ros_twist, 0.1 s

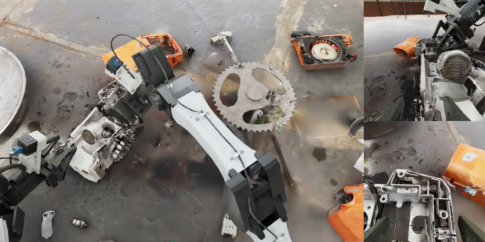R 489 135 114, 34 62 -71, 88 -47 1, 91. L 340 271 118, 84 -50 -18, -51 -86 0, 53. Camera 63 -29 800, 47 3 -88, 5 -100 0

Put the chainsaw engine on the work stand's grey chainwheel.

right_twist: {linear: {x: 0.002, y: -0.011, z: -0.011}, angular: {x: -0.01, y: 0.07, z: -0.08}}
right_gripper: {position: 0.051}
left_twist: {linear: {x: 0.007, y: 0.009, z: 0.001}, angular: {x: -0.02, y: 0.00, z: 0.03}}
left_gripper: {position: 0.013}
